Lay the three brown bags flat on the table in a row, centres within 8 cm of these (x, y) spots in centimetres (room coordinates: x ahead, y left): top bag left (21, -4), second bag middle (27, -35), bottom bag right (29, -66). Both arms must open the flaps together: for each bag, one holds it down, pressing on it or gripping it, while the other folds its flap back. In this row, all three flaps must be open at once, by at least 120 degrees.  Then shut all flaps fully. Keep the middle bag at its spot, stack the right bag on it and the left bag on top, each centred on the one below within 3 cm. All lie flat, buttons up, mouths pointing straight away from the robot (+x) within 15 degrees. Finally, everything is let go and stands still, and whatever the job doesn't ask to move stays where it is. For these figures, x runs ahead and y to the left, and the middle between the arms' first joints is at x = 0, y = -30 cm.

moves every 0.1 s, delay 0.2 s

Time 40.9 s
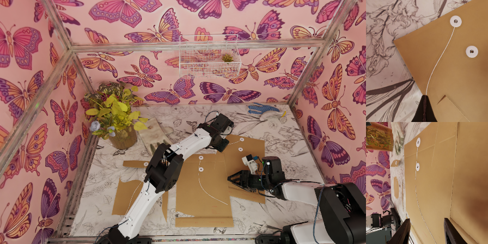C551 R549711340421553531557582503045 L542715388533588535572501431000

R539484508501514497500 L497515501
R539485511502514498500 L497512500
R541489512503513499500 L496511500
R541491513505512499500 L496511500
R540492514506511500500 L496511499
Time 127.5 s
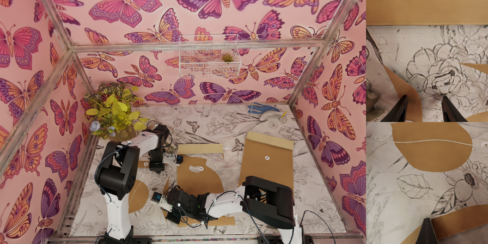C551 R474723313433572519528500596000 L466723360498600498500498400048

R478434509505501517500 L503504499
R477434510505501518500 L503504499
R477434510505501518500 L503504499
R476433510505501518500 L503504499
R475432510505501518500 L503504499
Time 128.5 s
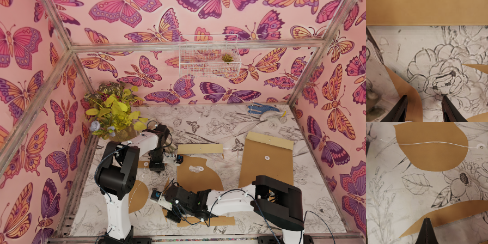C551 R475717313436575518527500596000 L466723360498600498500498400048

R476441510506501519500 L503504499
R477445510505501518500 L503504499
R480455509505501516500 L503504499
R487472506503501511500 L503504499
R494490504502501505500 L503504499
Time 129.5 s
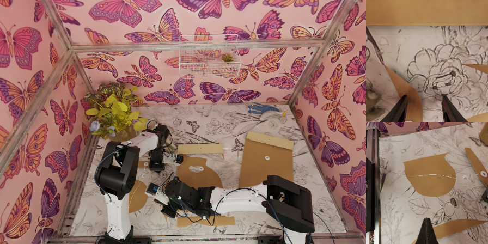C551 R469702315425562522528500596000 L466723360498600498500498400048

R502505500 L503504499
R501504499 L503504499
R501504500 L503504499
R502504501 L503504499
R502504501 L503504499
R501504500 L503504499
R515504502499502497500 L507489501502502497540
R529504505498503495500 L512475504502501495540
R541503507497504494500 L516463509504501493527
R532495507498503496500 L513462509504501494506
R531491506498503497500 L519458512505500494500
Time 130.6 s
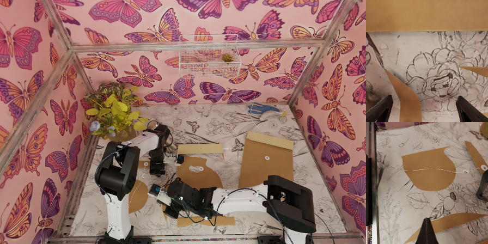C551 R473705315428565522529500596000 L468722360500600497500497400087

R534495504497503496500 L523457512504500494500
R544500503496504493500 L530454515504500493500
R534500503497503495500 L522464511503500494500
R533500502497502495500 L524477510501499494500
R536503501497502494500 L527488510499499495500
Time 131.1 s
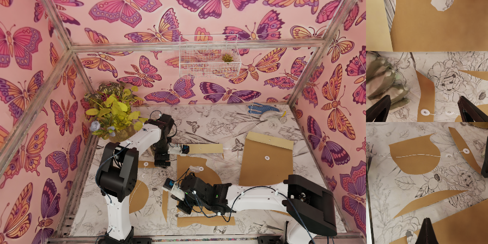C551 R486703319432569526535500594000 L476709367508600504499504400091

R544505502496503492500 L537489517500499494500
R533502500496501494500 L530491513500499495500
R529506499496501494500 L529495513501499494500
R529512498495501493500 L530498515501499493500
R528515497495501492500 L529499517502499493500
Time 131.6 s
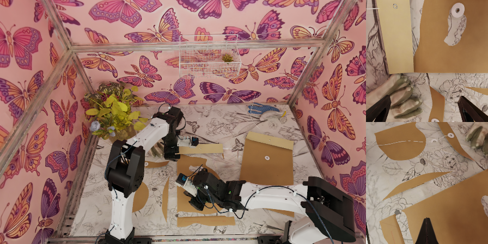C551 R498703322438573528541500591000 L487705372515599506499506400091

R526516497495503491500 L531502517502499491500
R523517496495503491500 L529504516503499490500
R522521497496504492500 L527507518504499490500
R521524498496504492500 L525511518505499491500
R517525499497503494500 L521512516505500493500
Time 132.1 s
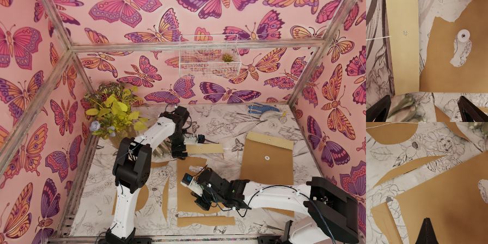C551 R506708323445579527544500590000 L496709376522597505501505400091

R513526499497502496500 L518514513504500495500
R510527499498502497500 L512510509503500496500
R505523500 L508506505
R501518501 L505502503
R500513501 L504499503
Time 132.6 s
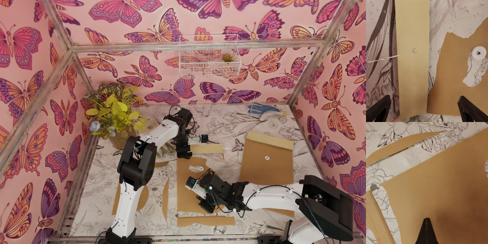C551 R511717322451583526547500588000 L502714380528596508502508400091

R500511501 L504499503
R501511501 L503499502
R501512501 L503499501
R502513500 L502499501
R502513500
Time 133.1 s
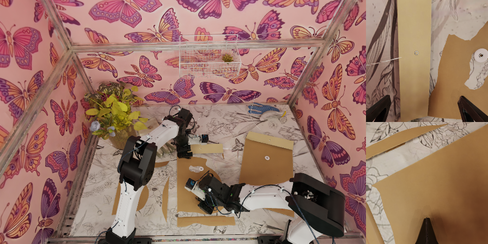C551 R510721323450582527547500588000 L503714380529595509502509400091

R502510500
R502507500
R504507499
R505507498
R505507498
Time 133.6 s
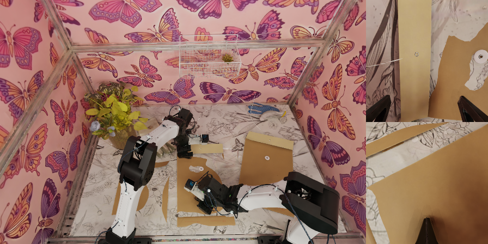C551 R509723323449582527547500588000 L503714381529595510502509400091

R506507498
R506507498
R506507498
R506507498498500498500
R506506498498500497500
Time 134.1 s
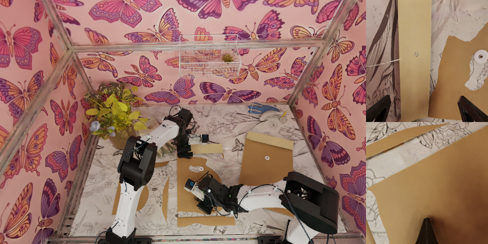C551 R509723323448581528547500588000 L503714381529595510502509400091

R506506497498500497500
R506506497498500497500
R506506497498500497500
R505506497498500497500
R505509497498500497500 L500509501498500500500
R505511497498500497500 L500519501496500500500
R505510497 L500526499495500500500
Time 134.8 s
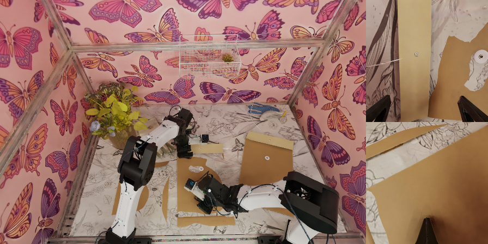C551 R509723324448581528547500588000 L503715381529595509502509400091

R505510497498500497500 L499527497496500500500
R506510496498500497500 L499516496498500500495
R506510496498500497500 L499509494499500499495
R506510496498500497500 L498499491499500500489
R506510496498500496500 L498492489499500500491
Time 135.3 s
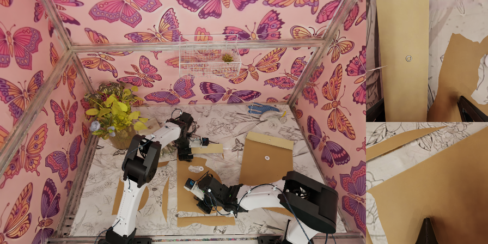C551 R509723324447580528547500588000 L504723380529596505502505400089

R507510495498500496500 L497488489500499501484
R507510495498500496500 L496484487500500501488
R507510495498500496500 L497481485499500501483
R507510495498500496500 L497478484499500501489
R507510495498500496500 L496478483499500501487
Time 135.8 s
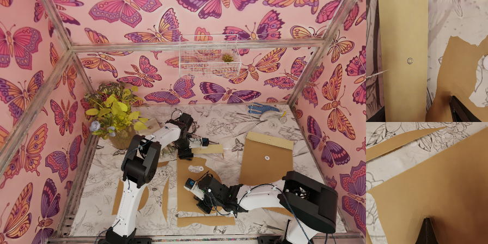C551 R509723324447580528548500588000 L504722379530595505502505400067

R507510495498500496500 L496480481498499501492
R507510495498500496500 L496486479498499500491
R507510495498499496500 L496491477498499500495
R507510495498499496500 L497495477498500500500
R507510495498499496500 L498497478497500500500
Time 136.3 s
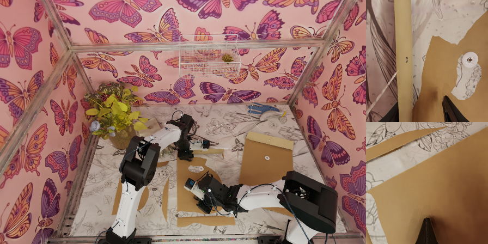C551 R509723324447580528548500588000 L504720374529596502502502400049

R507510495498500496500 L499500483
R507510495498499496500 L499502487
R507495495498499496500 L498501493
R507480495498499496500 L498503494
R507468495498499496500 L498506495
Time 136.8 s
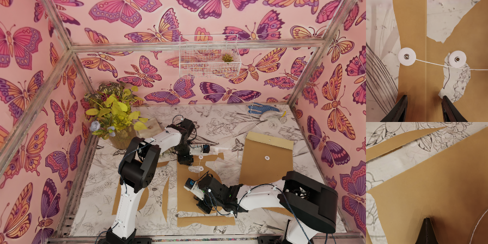C551 R509723324447580528548500588000 L504723369528596500502499400048

R503464497 L497507495
R493456502502499503500 L496507494
R486451506504499507500 L496506493
R484451507505499509500 L495506493
R483452508505499509500 L495506493
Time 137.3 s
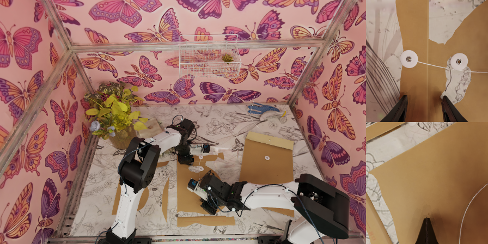C551 R515720321457587523548501588000 L505723370530595501502500400048

R483456508505499509500 L495506493
R482458508506499510500 L495506493
R482460508506499510500 L495506493
R482460508506499511500 L495506493497499501500
R480458509506499511500 L495506493497499502500
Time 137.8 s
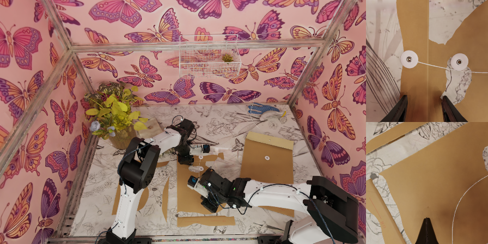C551 R516714321459588522548500588000 L505723370531595502502501400048

R480457509507499512500 L495506493497499502500
R480459509507499512500 L495506493497500502500
R480463508507499512500 L495506493497500502500
R480465509506499511500 L495506493497500502500
R479466509506499512500 L495506493497500502500
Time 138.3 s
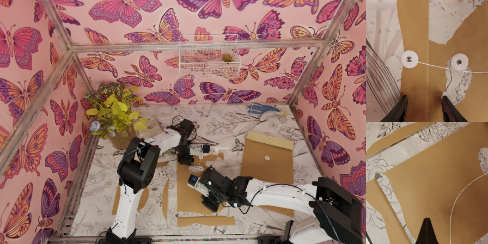C551 R516711321459589522548500588000 L505723370531595502502501400048

R479466509507499512500 L495506493497500502500
R479467509507499512500 L495506493497500502500
R481470508506500511500 L495506493497500502500
R485478507505500509500 L495506493497500502500
R491490504503500505500 L495506493497500502500
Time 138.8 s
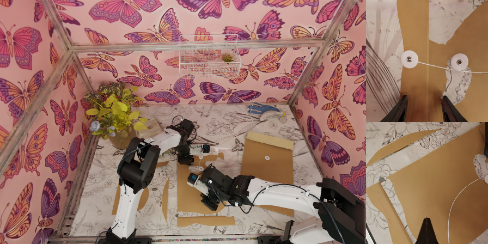C551 R514706322456586524548500588000 L505723370531595502502501400048

R496498501 L495506493497500502500
L495506493497500502500
R500502499 L495506493497500502500
R501502499 L495506493497500502500
R501502499 L495506493497500502500
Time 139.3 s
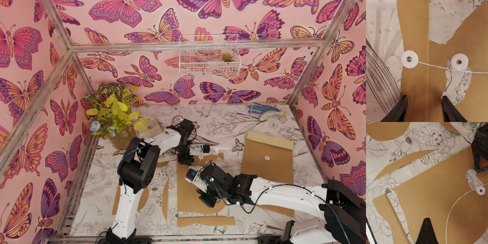C551 R511702324450582527548500588000 L505723370531595502502501400048

R501503498 L495506493497500502500
R501502498 L495506493497500502500
R501503499 L495506493497500502500
R501503499 L495506493497500502500
R501503499 L495506493497500502500
R501502499 L495506493497500502500
R514503508499499497540 L495506493497500502500
R527503516498499495540 L495506493497500502500
R538503522498498493540 L495506493497500502500
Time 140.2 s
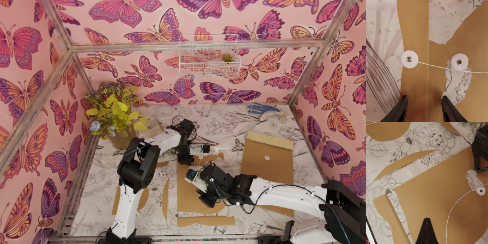C551 R511702324450582527548500588007 L505723370531595502502501400048

R532502514497497493540 L495506493497500502500
R531502509497494493540 L495506493497500502500
R533502509496493493526 L495506493497500502500
R538500515496493493510 L495506493497500502500
R529497511497494495500 L495506493497500502500
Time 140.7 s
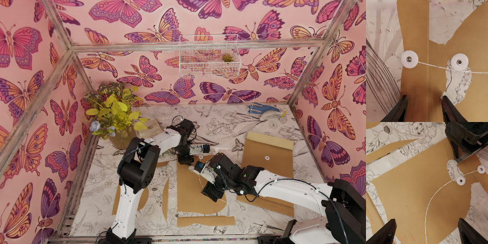C551 R522703332457586528550497587085 L505723370531595502502501400048

R526496509497492495500 L495506493497500502500
R527495511497492495500 L495506493497500502500
R535495517496493494500 L495506493497500502500
R527497512497494495500 L495506493497500502500
R526500509495492495500 L495506493497500502500
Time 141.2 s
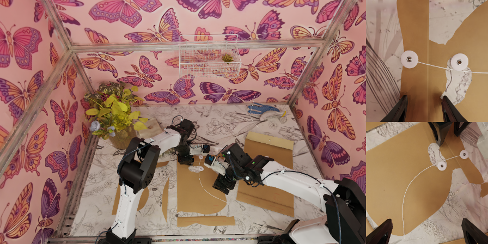C551 R535703341463589526548495587091 L505723370531595502502501400048

R528504508494492494500 L495506493497500502500
R536503514494493493500 L495506493497500502500
R527502509495494495500 L495506493497500502500
R526502508494493495500 L495506493497500502500
R528503509494492495500 L495506493497500502500
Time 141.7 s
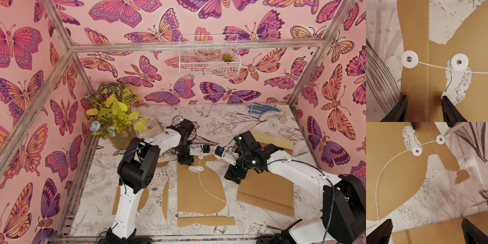C551 R548702350470592525547492588091 L505723370531595502502501400048

R535502514493493494500 L495506493497500502500
R527502508494494495500 L495506493497500502500
R525502507494493495500 L503493490498498500460
R528503507493493495500 L510480487498496498460
R535503513493494494500 L517468482497495497471
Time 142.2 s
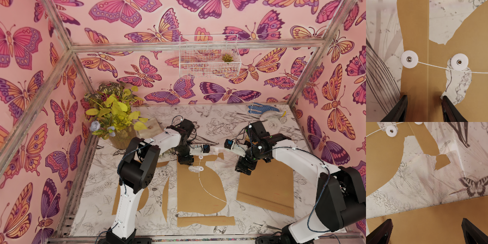C551 R559702357476594522544490589091 L505723370531595503502502400038

R530503509494496495500 L516467484498496497493
R529503507494495494500 L522458489501495495500
R531504508493494494500 L528452494504494492500
R537504514493494493500 L534447494505493491500
R531505508493496494500 L530452497505494492500
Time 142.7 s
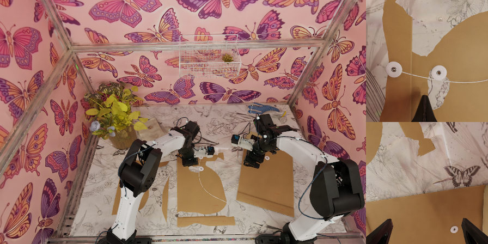C551 R570702365481596520541489591091 L510720363531595499507497400000

R530504506493495494500 L534457497505493491500
R531503506493495494500 L537462496505492491500
R537503512493495494500 L543464494506492490500
R532505507493496495500 L538465498507494491500
R531506506492496495500 L540465501508493490500
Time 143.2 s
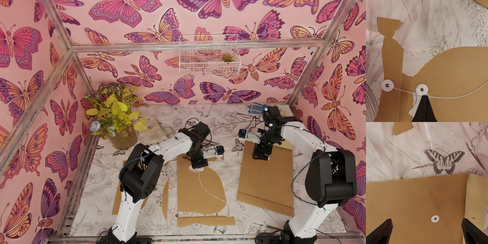C551 R582702374488598518538487592091 L521713357535594500513496401000

R531506505491495494500 L541466504509492489500
R535505510492495494500 L547468503510491489500
R530506505492496495500 L539470505509492490500
R528508501491496495500 L542472503509492490500
R525511500491496495500 L543475504508491490500
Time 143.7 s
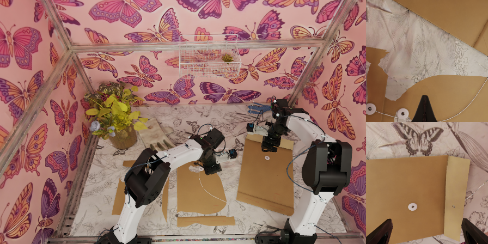C551 R595702383496598518535485592091 L535711351540592503517496402000

R527513504491496494500 L548478502508490490500
R522513500492497496500 L541481505508492491500
R521513498492498497500 L541485502507492492500
R517513496492498499500 L541487503506491492500
R517514498493498500500 L548485502507490491500
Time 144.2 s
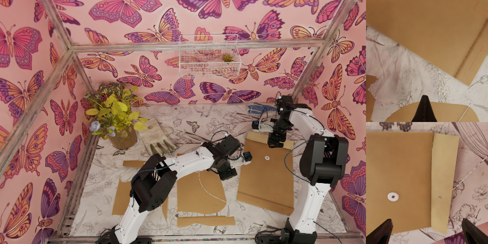C551 R604704388503599515532485593091 L549708345546588509523498403000

R513514496493498500500 L541484504507492491500
R513516495493498501500 L541487501506491491500
R512516497494498501500 L542490502506490490500
R512516498495498501500 L543491504507490490500
R513519498495499502500 L541495503507490489500
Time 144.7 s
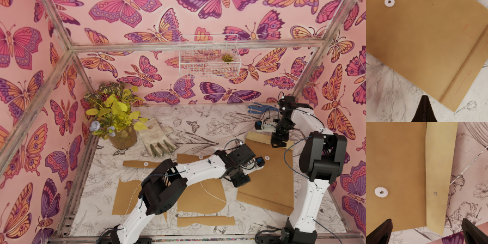C551 R609708391504599513531486594091 L562709340549586513529498404000

R513521500495499502500 L539498503507489488500
R510517500496498502500 L535500506507490489500
R505512497496498502500 L531502509506492491500
R502507495496498502500 L526503510506494492500
R501505494496499502500 L525501511506496493500
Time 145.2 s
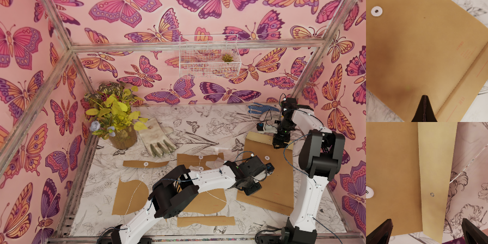C551 R614713392505599512531487594091 L573716336553583519536498407000

R501505494496499502500 L521499512506496492500
R501505493496499502500 L518498512506497493500
R501505494496499502500 L515497512506497493500
R500505494496499502500 L512497511506498494500
R498503495497499502500 L510500510505498495500
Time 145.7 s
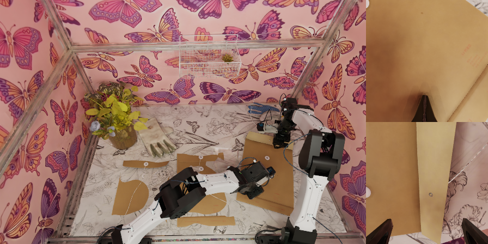C551 R614713393505599512530487594091 L577722336554582521538498408000

R497501496 L509503509504498497500
R498500497 L508506509504498497500
R498499499 L507509508504498498500
L507511508504498498500
L505513508503498499500
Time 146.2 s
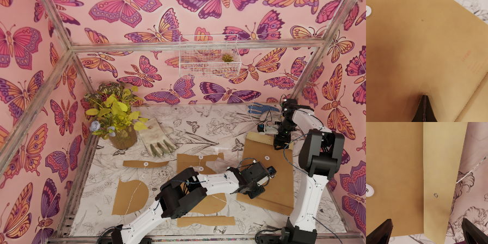C551 R614714391503600509530491595091 L579723337557579522538498408000

L504513507503498500500
L502513506503498501500
L502513506502498501500
L501513506502498501500
L501513506502498501500
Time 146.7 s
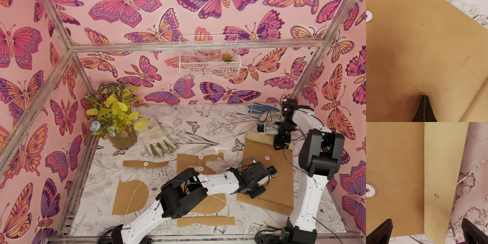C551 R614714391503600508530491595091 L580723337559578523538498408000

L501512506502498501500
L500512505502498502500
L500512505502498502500
L498512504501498502500
L497512503501498503500
L497512503501498503500
